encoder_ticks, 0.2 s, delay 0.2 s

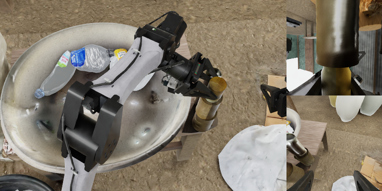R joints -36 80 49 -14 -44 -37, 359 -318 234, 82 27 -50, 33 -94 2, 70. L joints -29 125 109 -59 67 -107, 332 -145 256, -35 -85 -38, 92 -38 0, 42. Camera -2 20 863, 46 3 -89, 2 -100 -2
1642,2958,2607,1891,1546,1628,70,1723,3467,3291,1380,2813,836,42

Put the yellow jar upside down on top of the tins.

1642,2958,2607,1891,1546,1628,70,1725,3468,3290,1376,2818,837,69
